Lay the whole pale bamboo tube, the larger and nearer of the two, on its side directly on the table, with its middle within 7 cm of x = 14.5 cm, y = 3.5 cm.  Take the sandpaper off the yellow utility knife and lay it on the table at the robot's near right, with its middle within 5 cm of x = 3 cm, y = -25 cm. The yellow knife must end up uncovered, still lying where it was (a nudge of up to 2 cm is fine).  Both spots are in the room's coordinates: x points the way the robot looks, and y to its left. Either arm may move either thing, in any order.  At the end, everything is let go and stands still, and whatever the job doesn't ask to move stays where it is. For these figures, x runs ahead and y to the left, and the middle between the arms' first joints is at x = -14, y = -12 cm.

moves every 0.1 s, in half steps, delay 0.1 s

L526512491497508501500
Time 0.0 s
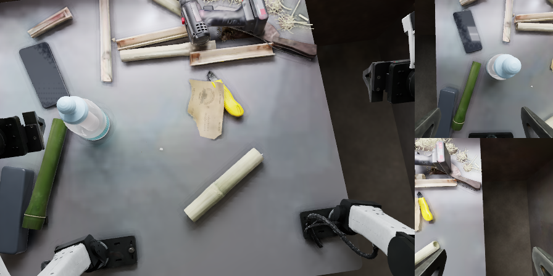C580 R587663309493586550599501512094 L412668284496590543599498513094

L553524483497516501500
L570532476497520501500
L575524473501520503500
L573518474505518506500
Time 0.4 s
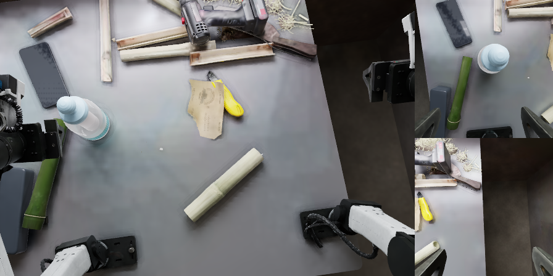C580 R587663309493586550599501512094 L421674281501592538600497503094

L572522476503518505500
L549514484503510503500
L547516485503508503500
L553518485503510503500
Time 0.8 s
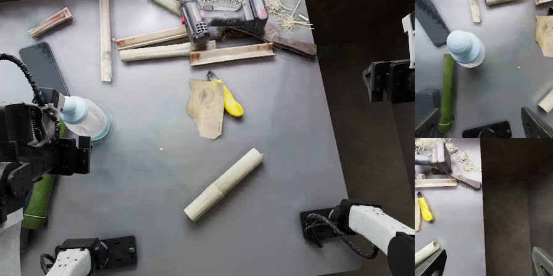C580 R587663309493586550599501512094 L433678277505593537600499490094

L568526477503516503500
L549516484503510503500
L547516485503508503500
L553518485504510501500
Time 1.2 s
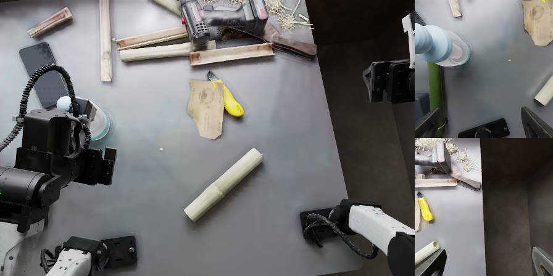C580 R587663309493586550599501512094 L443683274508594534598500479094

L567528479501516503500
L549518484504510501500
L548516488504508501500
L552518487504510501500
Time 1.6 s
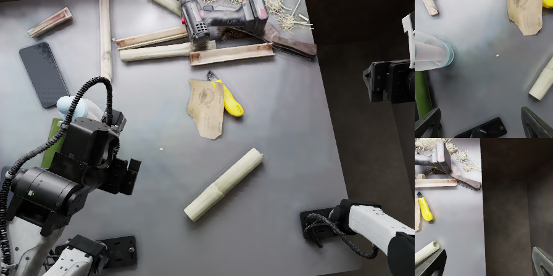C580 R587663309493586550599501512094 L454688270510595530595500468094

L567526481502514501500
L550520488502510501500
L551524491502508501500
L557528491501510503500
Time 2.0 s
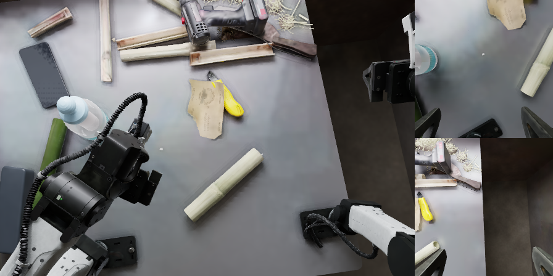C580 R587663309493586550599501512094 L463692267513595529591500458094

L572536483499516504500
L554528489499510502500
L552526493500510500500
L557526491502512501500
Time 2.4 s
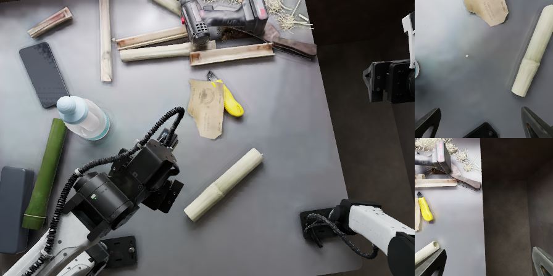C580 R587663309493586550599501512094 L474697264514596525586501449094

L574534483499518502500
L557530486499512502500
L555528490499510502500
L560528487500512500500
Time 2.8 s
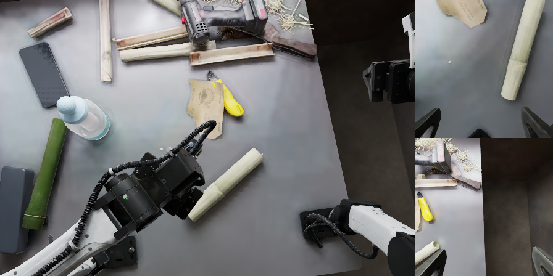C580 R587663309493586550599501512094 L484702261516596522580501440094

L570532484499516502500
L560524489500514500500
L552516493501510498500
L547506496501508496500
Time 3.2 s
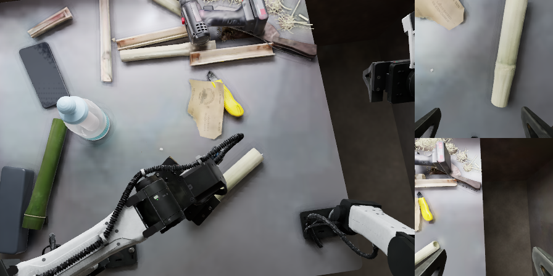C580 R587663309493586550599501512094 L492708257515597518574501433094

L546504493501508496500
L544500495501508496500
L540494498502506494500
L536492499502506494500
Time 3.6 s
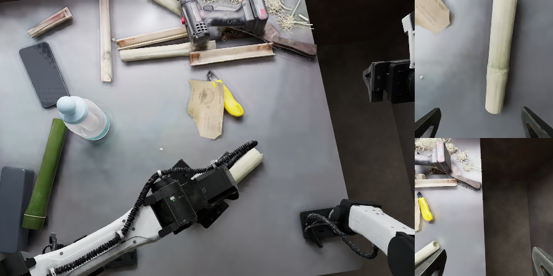C580 R587663309493586550599501512094 L497711256514598517571502429094

L534492500502504494500
L532492497500504494500
L532492497500506494500
L530492497499506496500
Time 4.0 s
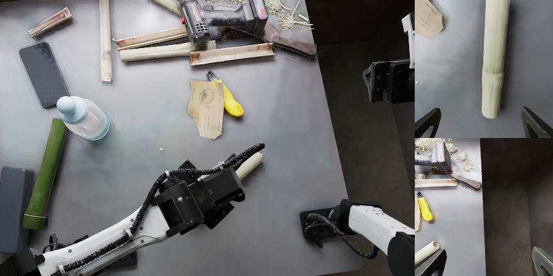C580 R587663309493586550599501512094 L500713256515597517569502428094

L526490498501504496500
L521488498
L517486499
L516486501
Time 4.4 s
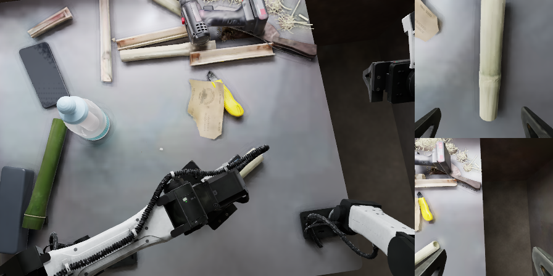C580 R587663309493586550599501512094 L502713255515597516568502427094

L516486501
L513488500
L504496499
hold
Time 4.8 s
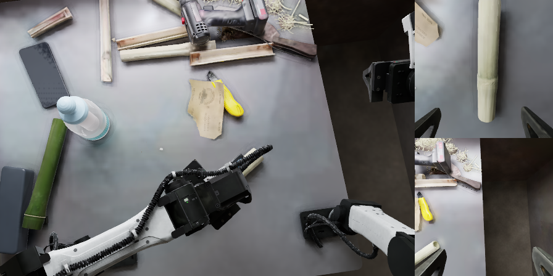C580 R587663309493586550599501512094 L504711256517597517568501426094

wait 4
L511526504498502499491
L524554510498502499491
L527560513500504500495
L527574513500504500489
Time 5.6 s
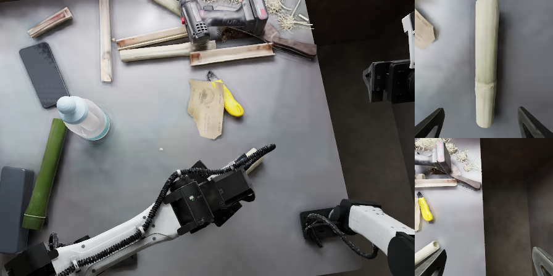C580 R587663309493586550599501512094 L506715256517597516567500426086

L524576512501504498489
L522576511501504498494
L514560509
L510550509503504499490
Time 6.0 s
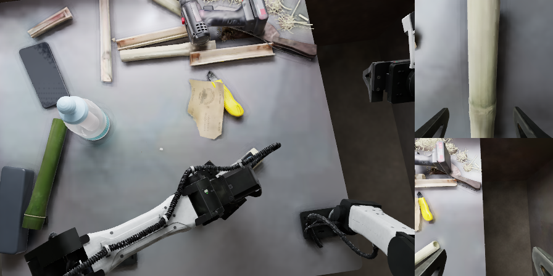C580 R587663309493586550599501512094 L510725258517597515567500426075

L506544508503504499490
L501546504502504501495
L495546503
L493540502
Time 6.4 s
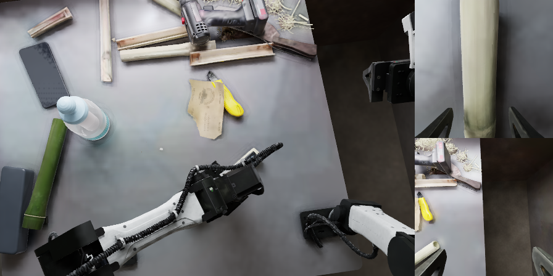C580 R587663309493586550599501512094 L512730259518597516567500426065

L493536502
L491534501
L489536501
L489536501
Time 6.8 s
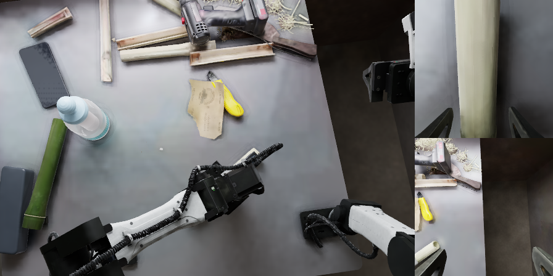C580 R587663309493586550599501512094 L513733260519597517567500425065

L487530500
L485524500
L485518500
L484518499
